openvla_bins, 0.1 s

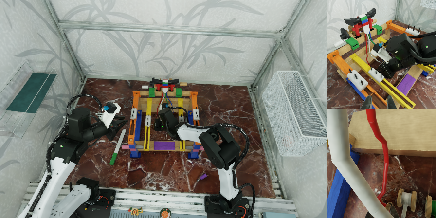R -35 77 1068, -44 -8 89, 89 9 45, 16. L -162 45 785, 70 -29 66, 66 62 -43, 16. Camera 967, 0 -57 -82

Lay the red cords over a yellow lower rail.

127 128 130 128 128 128 47 128 128 128 128 128 128 47
